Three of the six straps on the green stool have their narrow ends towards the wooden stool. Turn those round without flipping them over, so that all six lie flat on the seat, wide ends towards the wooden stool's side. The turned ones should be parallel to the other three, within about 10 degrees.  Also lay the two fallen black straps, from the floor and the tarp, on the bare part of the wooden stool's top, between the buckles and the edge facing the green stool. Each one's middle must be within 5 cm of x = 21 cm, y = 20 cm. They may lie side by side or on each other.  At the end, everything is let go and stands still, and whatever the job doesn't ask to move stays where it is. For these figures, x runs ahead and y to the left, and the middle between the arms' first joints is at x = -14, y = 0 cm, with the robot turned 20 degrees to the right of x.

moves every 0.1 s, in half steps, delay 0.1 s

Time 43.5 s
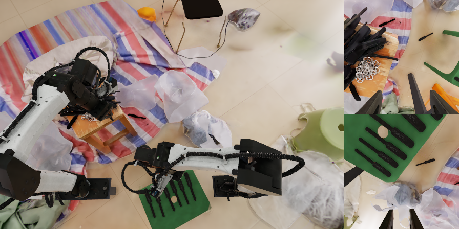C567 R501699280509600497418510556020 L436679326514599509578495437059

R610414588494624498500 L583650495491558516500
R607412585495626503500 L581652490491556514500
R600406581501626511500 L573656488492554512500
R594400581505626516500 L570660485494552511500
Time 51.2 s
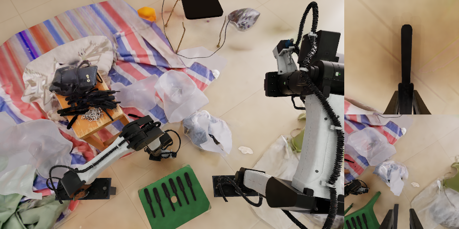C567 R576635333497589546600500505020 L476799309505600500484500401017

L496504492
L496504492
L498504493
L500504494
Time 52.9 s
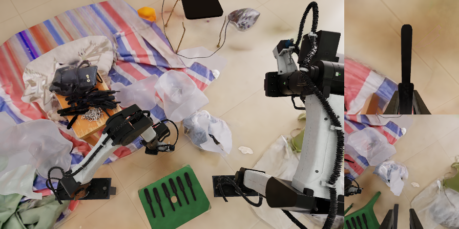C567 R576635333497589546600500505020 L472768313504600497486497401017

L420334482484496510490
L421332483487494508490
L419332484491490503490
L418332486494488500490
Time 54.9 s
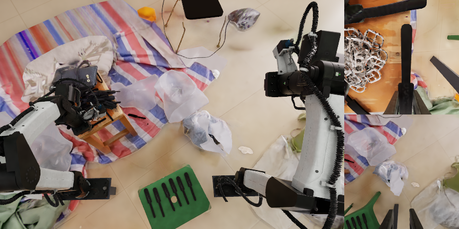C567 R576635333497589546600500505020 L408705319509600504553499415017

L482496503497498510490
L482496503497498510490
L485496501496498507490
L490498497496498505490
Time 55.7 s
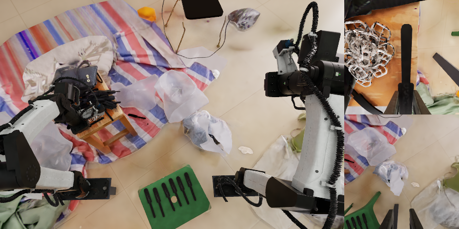C567 R576635333497589546600500505020 L406704319504600503554501416017

hold
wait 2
L497506497
L489512494
L486518491
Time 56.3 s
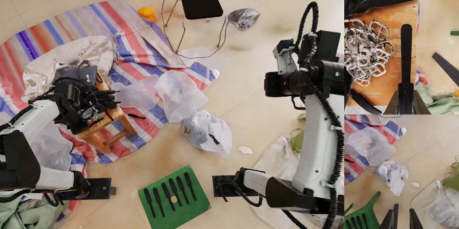C567 R576635333497589546600500505020 L405704319504600503554500416017

L485522489
L493530489
L497532497
L501532503503506499490
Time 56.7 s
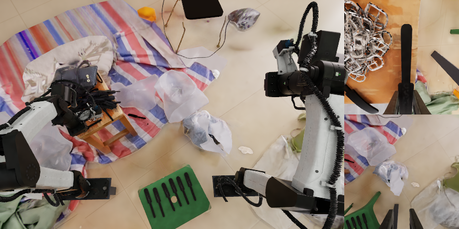C567 R576635333497589546600500505020 L403705317504600501556499417017

L500530506504504499490
L500526506504504499490
L501522504504504499490
L503518505504504499514
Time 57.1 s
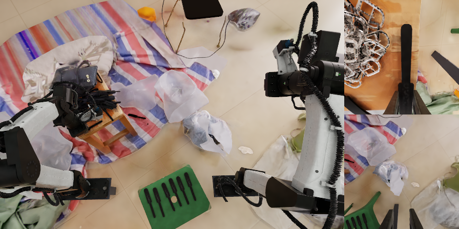C567 R576635333497589546600500505020 L403708317504600501555498416017

L501516503504502499513
L501514503504502499511
L502514501
L502514501
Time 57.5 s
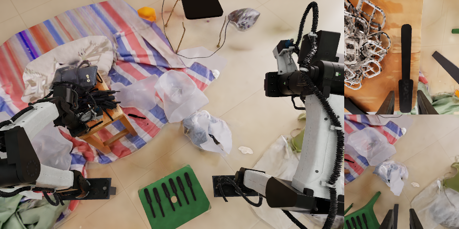C567 R576635333497589546600500505020 L403709317504600501555499416029

L502510501
L503500505503502499506
L503496503503502499505
L501488503503502499508
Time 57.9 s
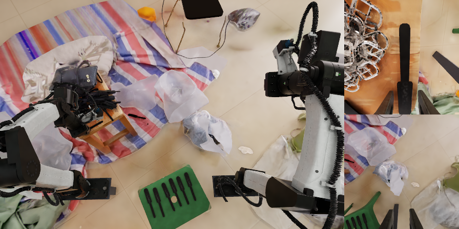C567 R576635333497589546600500505020 L403710317504600502554499416033

L502480501501502498506
L503462503
L503444505
L513440504502506501500
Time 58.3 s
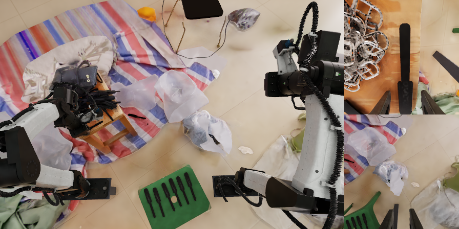C567 R576635333497589546600500505020 L403709317504600502554499416039

L523442501504512501500
L564442496504536506500
L600438497506558508500
L634446509507578511500
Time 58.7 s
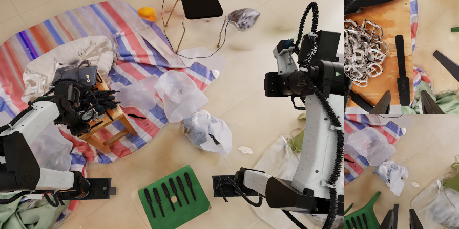C567 R576635333497589546600500505020 L408703318503600503545501411039

L644456515508586513500
L643490525503582518500
L638524530498578520500
L617566540494564525500
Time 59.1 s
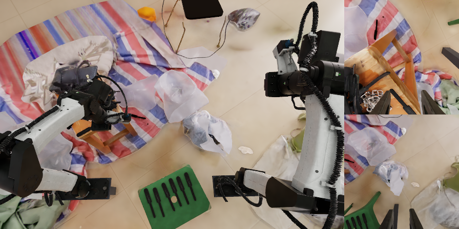C567 R576635333497589546600500505020 L434700322501600505499505400039

L606586555498554527500
L587600574505540525500
L577610586508532521500
L555620591510522520500
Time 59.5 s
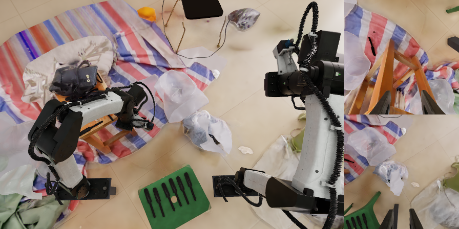C567 R576635333497589546600500505020 L450717327487599498470494405039

L543626594513518519500
L527630593515512518500
L518630594516510516500
L507630595517506512500
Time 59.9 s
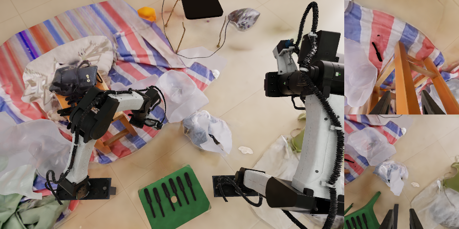C567 R576635333497589546600500505020 L455740339477597500464492407039

L500632597520504511500
L487632599520500509500
L478632600523498507500
L472628600524496504500
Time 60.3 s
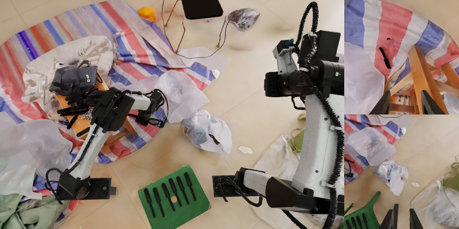C567 R576635333497589546600500505020 L455764351473596506463496407039

L469626597525496500500
L472602586524494497500
L474582574523496495500
L486548556518498497500
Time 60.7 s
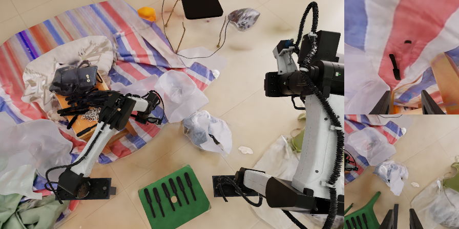C567 R576635333497589546600500505020 L448787364474595514468505405039

L496526545516500497500
L502510532513500500500
L503504522508500501500
L503502516506500502500
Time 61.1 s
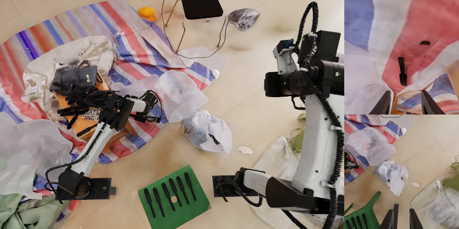C567 R576635333497589546600500505020 L447790368476595518469510406039

L500504513
L498504508
L498506508
L498504506
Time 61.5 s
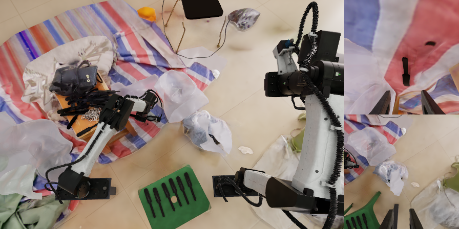C567 R576635333497589546600500505020 L448790369476595519469511406039

L499502504
hold
hold
hold
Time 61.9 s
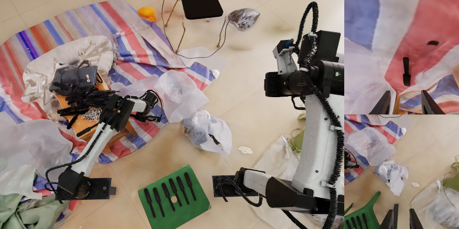C567 R576635333497589546600500505020 L447790369475595520469512406039

hold
L502508501
L501516503
L499532502
L496542499
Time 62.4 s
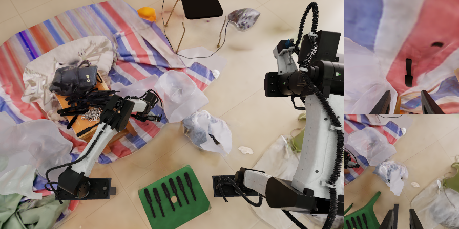C567 R576635333497589546600500505020 L448791371475594521469513406039

L495540496
L494530494
L494522494
L494518494
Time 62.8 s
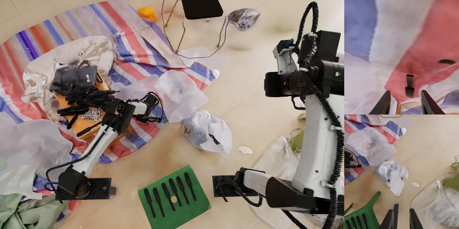C567 R576635333497589546600500505020 L448798371476594523468514406039

L492520491
L490522486493498502500
L487518481492498504500
L488518479491498503500
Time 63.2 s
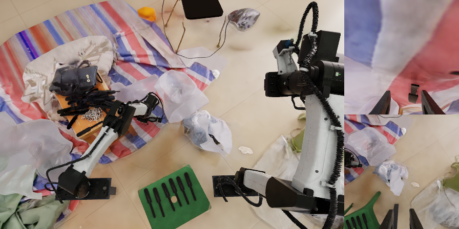C567 R576635333497589546600500505020 L449800373476594524468516407039

L488516479492498504500
L486518477493498502500
L486522472491498501500
L486522472491498501500
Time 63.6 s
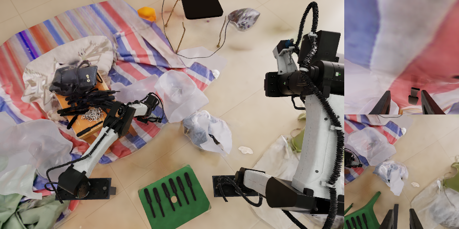C567 R576635333497589546600500505020 L448801373476594524468516407039

L486522472491498501500
L486522472491498501500
L486522472491498501500
L486520472491498501500
L488520473491498501500
L488520473491498501500
L488518473493500502500
L487518475493500502500
L488518473493500502500
L488518473493498502500
L488518473493498502500
L488518473491500501500
L488518473491500501500
L488518473493500502500
L487518475493498502479
L488518473493498502479
L490518480494500500489
L494514486
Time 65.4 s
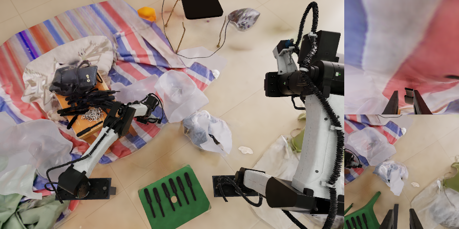C567 R576635333497589546600500505020 L447802371474594523468514406019

L494514486
L494514486
L499508491
L503504497
L503504499496498499480
L501504498496498499480
L503502503501500498492
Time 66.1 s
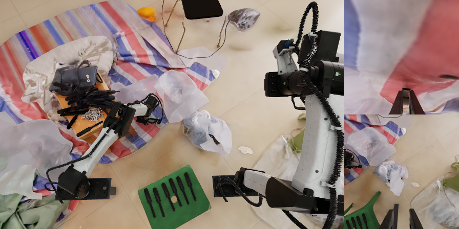C567 R576635332497589546600500505020 L447802370473594520468511406009

L505502504503500497492
L505502504503500497492
L509494511
L512484516
L512470516
L512458516
L512442516
L512424516
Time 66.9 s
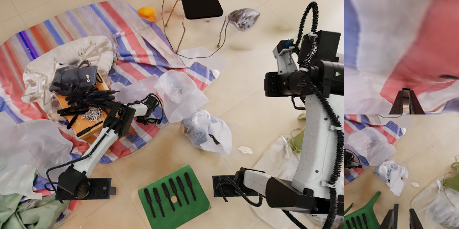C567 R576635332497589546600500505020 L446802370473594520468511406008

L517420525
L528416543509500492492
L537416560514500490492
L541416568516500488492
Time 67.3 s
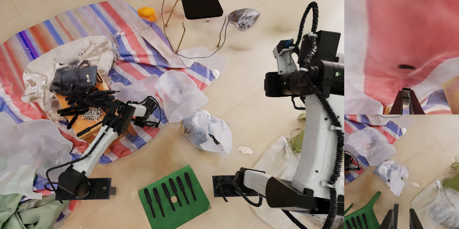C567 R576635332497589546600500505020 L443801363470594514468503405008

L544416573518500489492
L546416574518500489492
L545416575518500489492
L546416574518500489492
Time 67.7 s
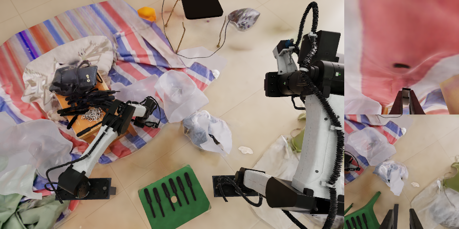C567 R576635332497589546600500505020 L442801363469594513468503405008

L542420570516500488492
L537432560514500490492
L527452540511500493492
L515474519
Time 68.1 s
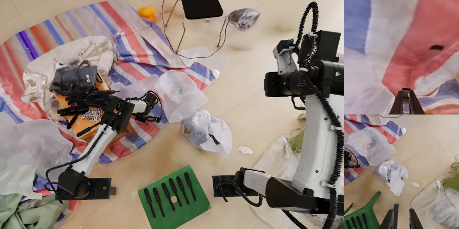C567 R576635332497589546600500505020 L447793371473594519469511406008

L506494502
L500504494
L498506493
L499504496
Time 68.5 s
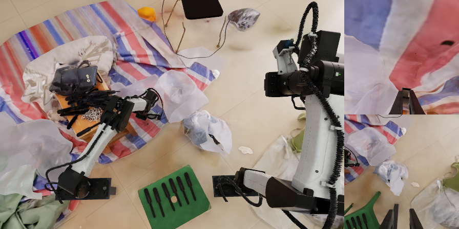C567 R576635332497589546600500505020 L448791373474594521469513406008

hold
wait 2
L506492494498502499492
L513482487494502498492
L533446475490500493492
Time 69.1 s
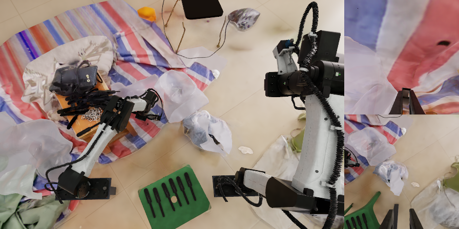C567 R576635332497589546600500505020 L447791371474595519469511405008

L558406470490496486492
L580366467490486478492
L596346470495476471492
L593342467497460465492
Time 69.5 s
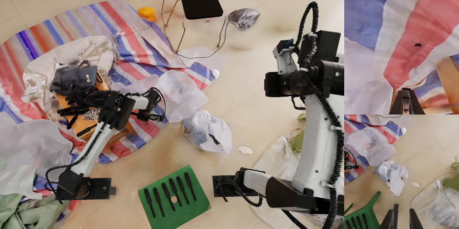C567 R576635332497589546600500505020 L454778365479597513472507404008

L582348459495448463492
L565352449491434461492
L553350446488422460492
L532346439485410462492
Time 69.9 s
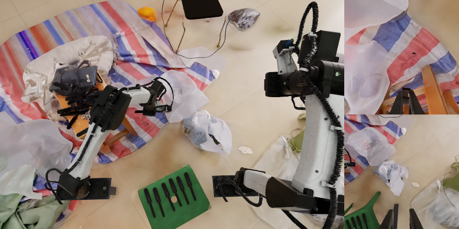C567 R576635332497589546600500505020 L467752361495599511497511401008

L516340438481400462492
L485344430477390467492
L462352429472382470492
L429368427468374477492
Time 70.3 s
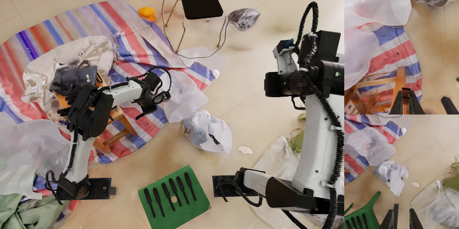C567 R576635332497589546600500505020 L470726351509599507544502410008

L404380431464368480492
L386396430463366486492
L379406425464364488492
L375422424463364490492
